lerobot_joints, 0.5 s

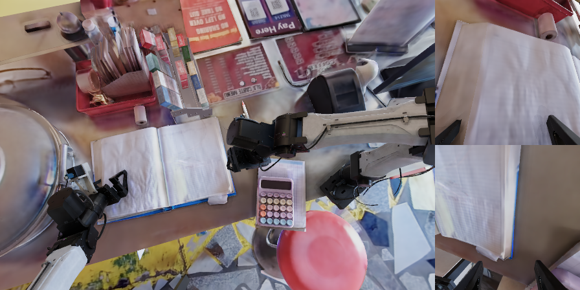R joints 44 94 60 -36 -9 68, 240 -134 223, 14 35 -92, -36 -85 -38, 59. L joints -18 117 59 17 20 -13, 456 195 175, 57 -54 -62, -38 -84 38, 90. Camera 154 4 910, 24 -18 -95, -62 -79 -1
{"right_j1.pos": 43.9, "right_j2.pos": 93.6, "right_j3.pos": 60.0, "right_j4.pos": -36.0, "right_j5.pos": -8.9, "right_j6.pos": 67.8, "right_grip.pos": 63, "left_j1.pos": -17.7, "left_j2.pos": 117.3, "left_j3.pos": 59.4, "left_j4.pos": 16.5, "left_j5.pos": 20.2, "left_j6.pos": -12.6, "left_grip.pos": 95}

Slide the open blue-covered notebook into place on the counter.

{"right_j1.pos": 43.9, "right_j2.pos": 93.6, "right_j3.pos": 60.0, "right_j4.pos": -36.0, "right_j5.pos": -8.9, "right_j6.pos": 67.8, "right_grip.pos": 63, "left_j1.pos": -21.9, "left_j2.pos": 119.6, "left_j3.pos": 60.2, "left_j4.pos": 20.2, "left_j5.pos": 14.0, "left_j6.pos": -14.8, "left_grip.pos": 95}
